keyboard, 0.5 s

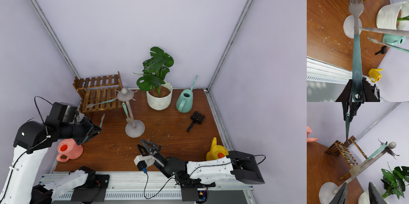R -67 620 231, -75 -15 64, 51 -75 43, 34. L -262 553 270, 41 81 41, 60 -58 55, 15. Camera 892, -1 78 62, 100 1 0

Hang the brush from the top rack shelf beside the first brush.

L> d34 f20 s49 k8 e7 l10 x15
